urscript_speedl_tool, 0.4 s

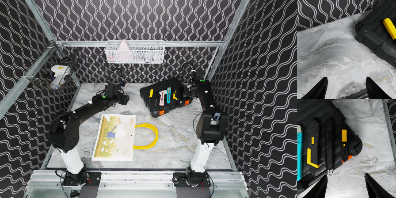R 285 711 610, 7 87 49, 99 0 -15, 59. L -171 729 601, 28 67 68, 92 0 -39, 59. Camera 882, 0 78 62, 100 0 0

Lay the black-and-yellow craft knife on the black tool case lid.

halt
